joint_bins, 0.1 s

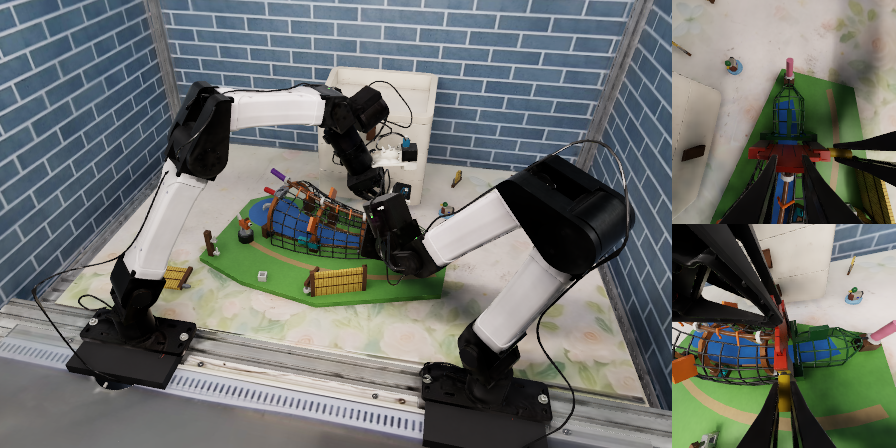R joints 52 76 22 19 30 34, 269 -103 98, 83 23 -50, 14 -97 -21, 11. L joints -44 126 113 -54 18 34, 345 -87 141, 8 -48 -87, -99 -16 0, 26. Camera -467 -153 704, 77 15 -62, 20 -98 0

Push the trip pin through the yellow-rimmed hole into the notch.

128 128 128 128 128 128 0 128 128 128 128 128 128 67
